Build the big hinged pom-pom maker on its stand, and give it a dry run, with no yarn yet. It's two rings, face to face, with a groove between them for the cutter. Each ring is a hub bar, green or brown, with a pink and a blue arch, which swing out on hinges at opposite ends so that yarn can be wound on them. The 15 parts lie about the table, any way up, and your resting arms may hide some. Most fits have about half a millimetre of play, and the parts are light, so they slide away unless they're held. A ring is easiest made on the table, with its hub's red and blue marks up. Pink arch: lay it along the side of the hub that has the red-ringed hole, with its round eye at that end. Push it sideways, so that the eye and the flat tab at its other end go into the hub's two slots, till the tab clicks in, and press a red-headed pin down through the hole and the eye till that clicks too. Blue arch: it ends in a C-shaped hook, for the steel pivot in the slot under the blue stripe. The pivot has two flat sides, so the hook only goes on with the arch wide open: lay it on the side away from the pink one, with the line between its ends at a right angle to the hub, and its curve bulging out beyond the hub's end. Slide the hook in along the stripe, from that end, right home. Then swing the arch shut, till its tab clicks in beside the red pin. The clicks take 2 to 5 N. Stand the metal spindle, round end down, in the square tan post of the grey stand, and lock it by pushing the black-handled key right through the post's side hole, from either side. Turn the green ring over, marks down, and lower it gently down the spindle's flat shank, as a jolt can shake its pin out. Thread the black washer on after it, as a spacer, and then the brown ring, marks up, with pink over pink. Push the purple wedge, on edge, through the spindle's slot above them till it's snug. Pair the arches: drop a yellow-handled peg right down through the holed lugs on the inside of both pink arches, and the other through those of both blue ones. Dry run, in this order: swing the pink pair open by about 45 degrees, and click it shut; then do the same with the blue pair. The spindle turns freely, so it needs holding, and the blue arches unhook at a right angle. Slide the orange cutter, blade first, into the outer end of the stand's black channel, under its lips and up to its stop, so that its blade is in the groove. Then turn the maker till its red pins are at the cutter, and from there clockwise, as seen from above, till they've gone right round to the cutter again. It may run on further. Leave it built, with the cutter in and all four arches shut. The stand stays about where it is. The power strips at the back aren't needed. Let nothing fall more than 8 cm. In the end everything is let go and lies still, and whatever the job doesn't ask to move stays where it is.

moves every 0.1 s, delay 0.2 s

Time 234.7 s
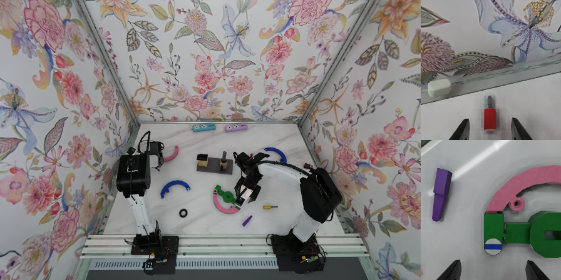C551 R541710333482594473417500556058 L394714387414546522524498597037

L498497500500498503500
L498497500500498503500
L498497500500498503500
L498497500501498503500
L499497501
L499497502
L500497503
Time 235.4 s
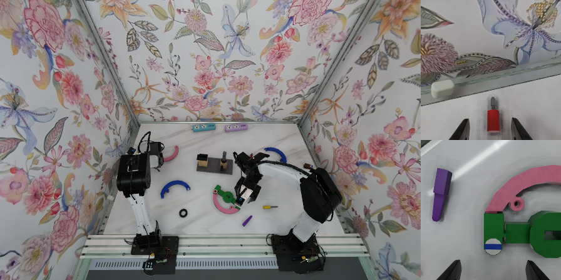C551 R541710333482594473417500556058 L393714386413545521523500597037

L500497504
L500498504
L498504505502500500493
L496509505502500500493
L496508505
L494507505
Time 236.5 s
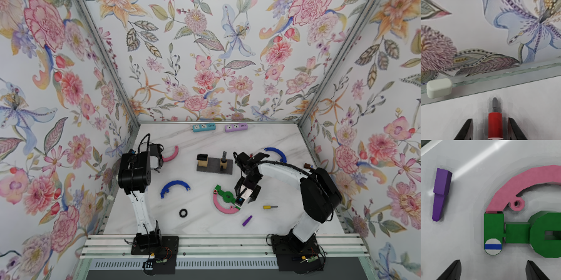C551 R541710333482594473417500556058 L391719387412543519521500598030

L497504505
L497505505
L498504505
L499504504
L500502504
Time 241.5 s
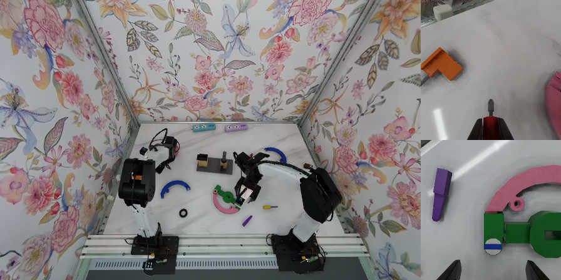C551 R541710333482594473417500556058 L425711377442580515534507594013

L549484475493500482490
L548484474492500482490
L548483474492500482490
L548483473492501482490
L549483472492501482490
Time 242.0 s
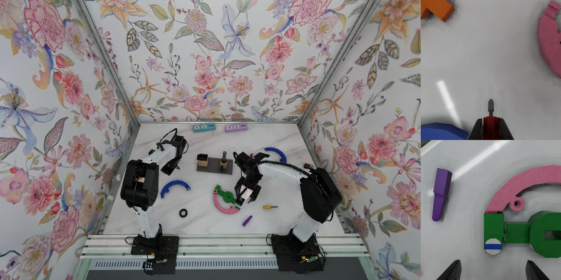C551 R541710333482594473417500556058 L442709372458590510539508592013

L549482472492501482490
L549482473492501482490
L548482473492500482490
L548482473491500482490
L548482472491501482490
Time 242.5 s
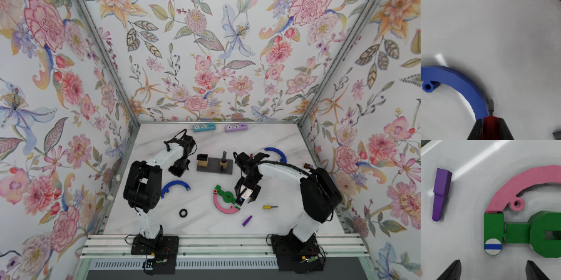C551 R541710333482594473417500556058 L461708365481598502545507589013

L548482472491501482490
L548483471490501482490
L548483472490501482490
L548482473490501482490
L548484472489501482490
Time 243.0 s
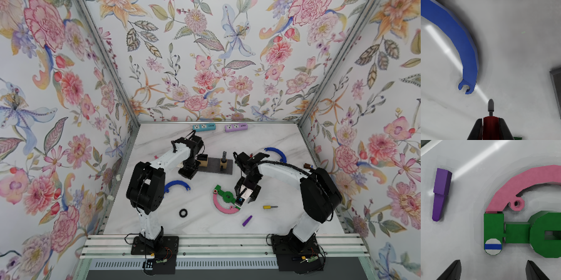C551 R541710333482594473417500556058 L479706359502600494550504587013

L548485472489501483490
L546488473488501484490
L543490476489501485490
L537492479490500487490
L531492482492499489490
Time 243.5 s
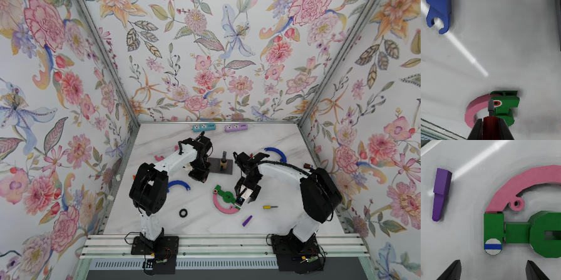C551 R541710333482594473417500556058 L494703353520597486554501584013

L525496485493499491490
L519501488494499493490
L514505489494499495490
L510507488494499497490
L507506486494499498490
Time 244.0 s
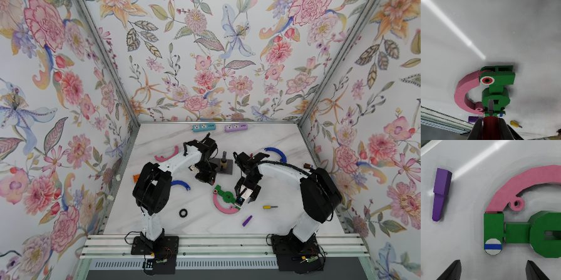C551 R541710333482594473417500556058 L505703350533592480555498583013

L505507486494499499490
L504507487495499500490
L503509488495499500490
L502506488495499501490
L501504488495499501490
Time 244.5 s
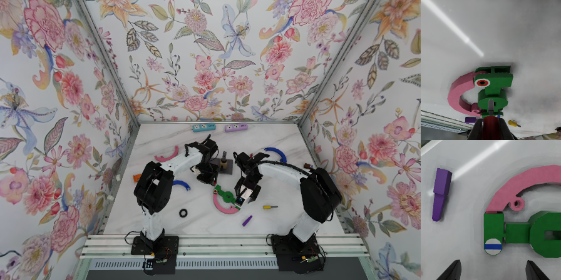C551 R541710333482594473417500556058 L507706350536591480555497583013

L501501488495500501490
L501500487495500501490
L501500487495500501490
L501500487495500501490
L500500487495500501490
L500500487495500501490
L500500487495500501490
L500500487495499501490
L500500487495499501490
L500500488495499501490
L500499489495499501490
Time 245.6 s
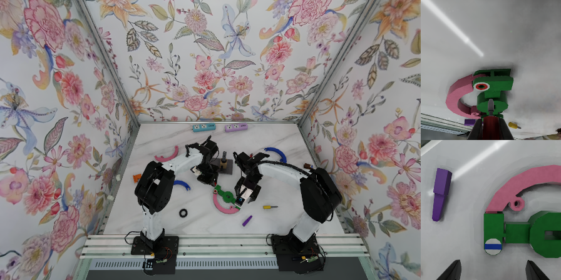C551 R541710333482594473417500556058 L507707350536591479555497583013

L500499490496499501490
L500499490496500501490
L500499490496500501490
L500499490496500501490
L500499490496500501490
L500499490496500501490
L499499491496499501490
L498499494497499501490
L498499497
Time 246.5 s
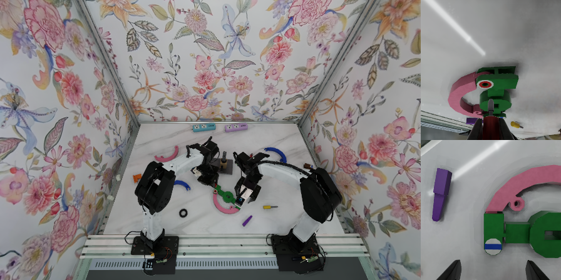C551 R541710333482594473417500556058 L508707348536591478556498583013

L499499498
L499499498
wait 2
L499502499
L500505498
L500508498
L501509499
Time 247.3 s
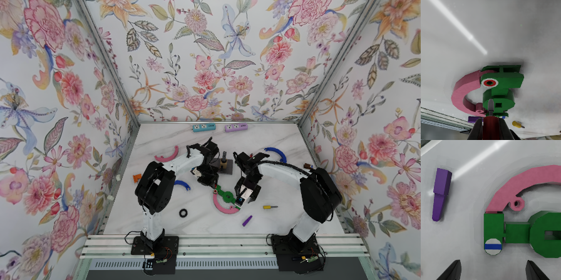C551 R541710333482594473417500556058 L507707347535590476555501583013

L502510501
L503510502
L503510502
L502507502
L502505502
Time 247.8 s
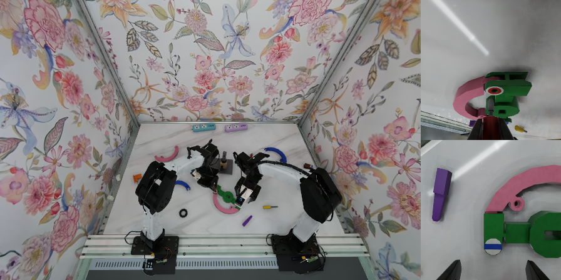C551 R541710333482594473417500556058 L507710346535590475555502583013

L502503502
L502502502
L501502502
L501502501
L501502501
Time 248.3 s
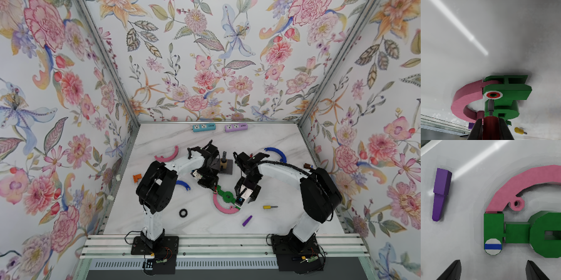C551 R541710333482594473417500556058 L507711346535590475555502584013

L501502501
L501502501
L501502501
hold
hold
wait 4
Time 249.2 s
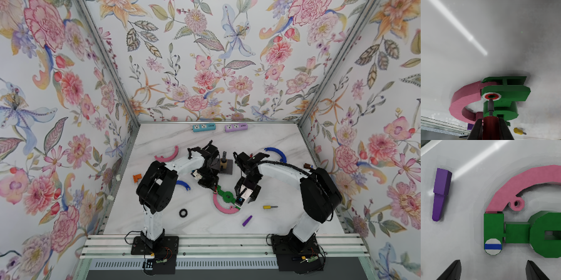C551 R541710333482594473417500556058 L508712346535590476555501584013

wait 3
L500501500
L500502500
L500502500
L500502500
L500502500
hold
L501502501
hold
L501502501
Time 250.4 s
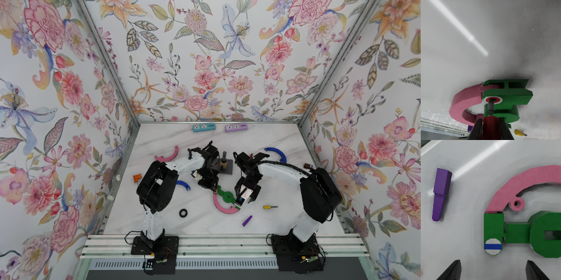C551 R541710333482594473417500556058 L508713346535590475555501584013

hold
L500502500
hold
hold
hold
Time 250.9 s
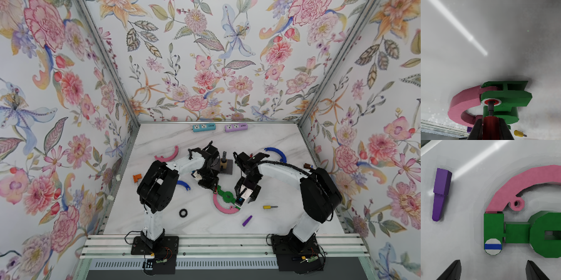C551 R541710333482594473417500556058 L508713346535590476555501584013

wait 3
L500501500
L501501500
hold
L502501500
L502500500
L503500500
L502500500
L502500501
hold
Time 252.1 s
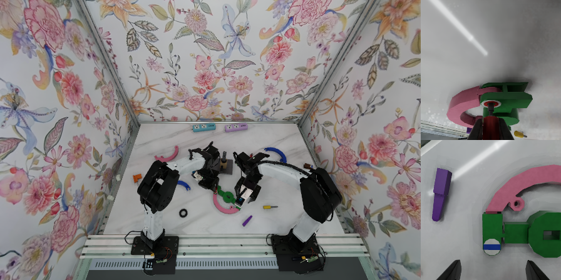C551 R541710333482594473417500556058 L508714346535590475555501584013

L502500501
hold
L502500501
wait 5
L501499502
hold
L500500502
L500501502
L500502501
L500504501
L499505501
L498506501
L498506500
L497506500
L497506500
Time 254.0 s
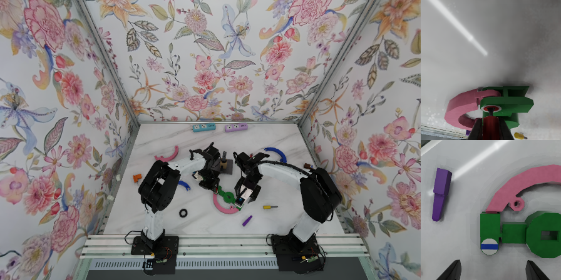C551 R541710333482594473417500556058 L509715346535590475555501584013

L497506500500500501490
L496506500
L496506500
L496504500
L496502500
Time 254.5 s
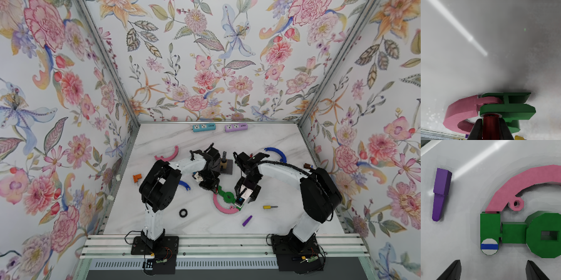C551 R541710333482594473417500556058 L509717346535590475555501584013

L496502499
L496502500
L496502500
L496502500
L496502500
L496502500
L496502500
L497502499
L497502499
L497502499
L497502499
L499501499
L500499500500500500490
L500499500500500500540
L499499501500500500540
L500499501500500500530
L500498501
L500498501
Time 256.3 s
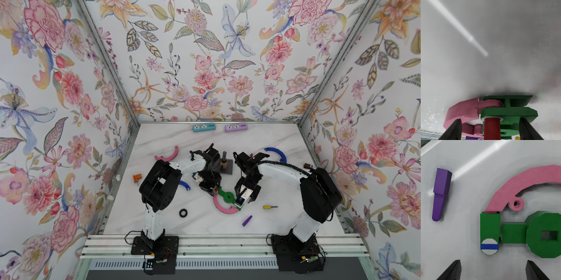C551 R541710333482594473417500556058 L509717346535590475555502584051

L500498501
L500498501
L500498501
L500498501
L500498501
hold
L501498501
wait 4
L501498501
L501498501
L501499501
hold
hold
L499490503
L496473505
L495465505
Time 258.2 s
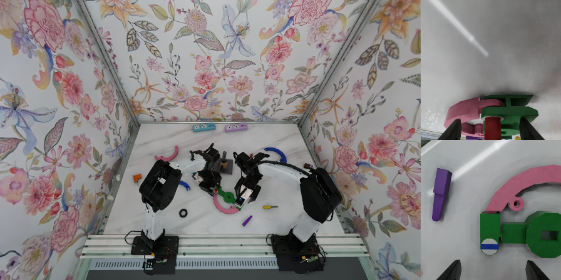C551 R541710333482594473417500556058 L509717346535590475555502584052

L494472503
L493482499
L494488497
L496489499
L498489501502499498500
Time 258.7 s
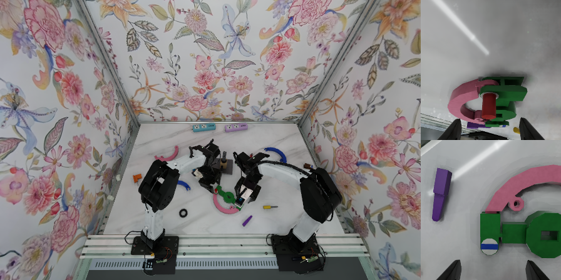C551 R541710333482594473417500556058 L508711347534590474555504583052

L498489502503499498500
L498490502503499498500
L499490502503499498500
L498490502503499498500
L498490502503499498500
L498490502503499498500
L498490502503499498500
L498490502503499498500
L498492502
L498496501
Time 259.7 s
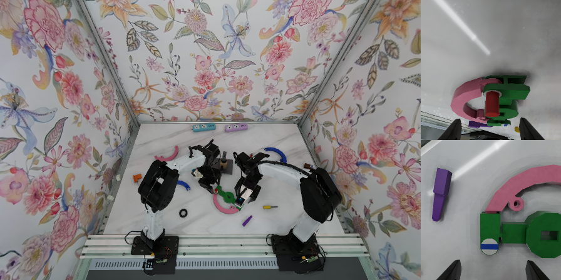C551 R541710333482594473417500556058 L508710347534590474555503583052

L499502499
L499504498
L499503498
L499503498
L499504498
L499504498
L499503499
L499503499
L499503499
R499500500500504499517 L496503499500503501488
R498499501499507499517 L492504500502506500488
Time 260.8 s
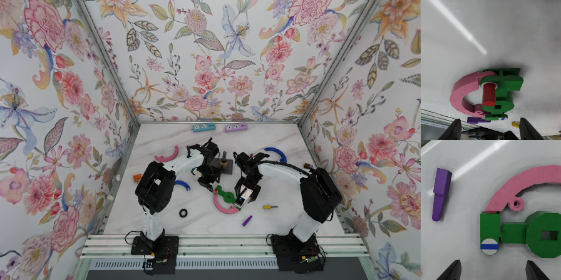C551 R541710333482594473417500556058 L508708347536590476555500584052

R497499502499514498509 L485504501505513500493
R495499503500520497500 L479504502508519500500
R493499503500524496500 L476502502510523500500
R492498503500527495500 L474501502512526500500
R492497502501528495500 L473501501512527500500
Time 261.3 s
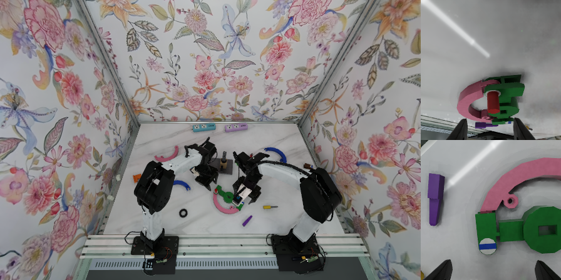C551 R541711334481595474425503566075 L504708348534591477564496577041

R492496503501529495500 L473502501512528500500
R493496504501529495500 L473503502512529501500
R493496505501529495500 L474503502513529501500
R493497505502529495500 L474503503513529500500
R492496505502529495500 L474502503513529500500
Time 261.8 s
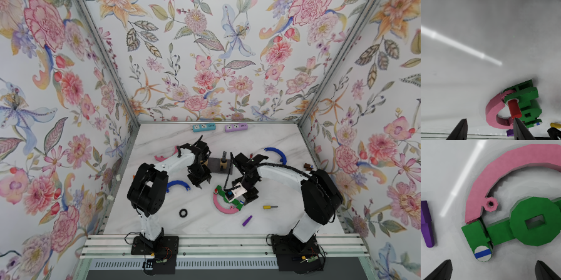C551 R538711334480596478450509586075 L494708350529594481583485553041

R492496505502530495500 L475502506513529500500
R493496506502530495500 L476502507514529500500
R492495507503530496500 L477503507514530499500
R492494508503530496500 L476503508514530499500
R491493508503530496500 L477502509515530499500
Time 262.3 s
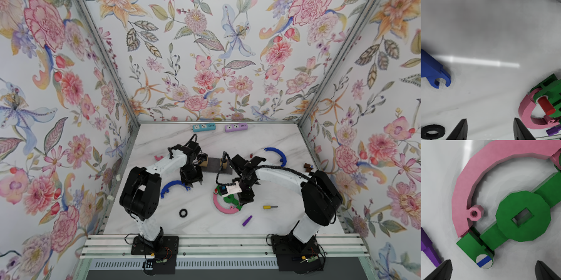C551 R536711334482597483479513597075 L485708350524596485595480526041

R490493509504530496500 L477502509515530499500
R488492510504529497500 L478502509515530499500
R487492511504529497500 L478502509515530499500
R487492512504530497500 L479502510515530499500
R488494512504530496500 L479502510515530499500
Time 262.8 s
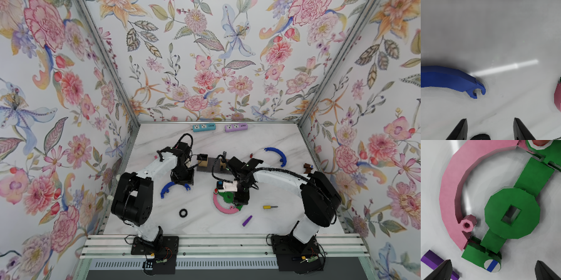C551 R534711334486598488516514598075 L474708352521597493597478488041

R489497510503530496500 L479501510515530499500
R491499509502530495500 L479502510515531499500
R492499508502530495500 L480501510515531499500
R491498509502530495500 L480501510515531499500
R491497509502530495500 L481501510516531499500
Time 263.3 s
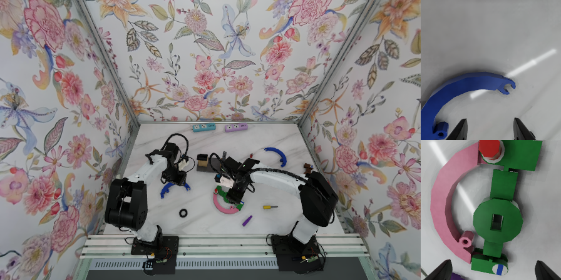C551 R531710336488599494549511587075 L464708353522598501588481456041

R491497509502530494500 L482501510515531498500
R492498508502529494500 L484500510515531497500
R493498507502528494500 L486500510514530497500
R496498506502522495500 L493500508512525496500
R497501506502518496500 L497503507511522496500
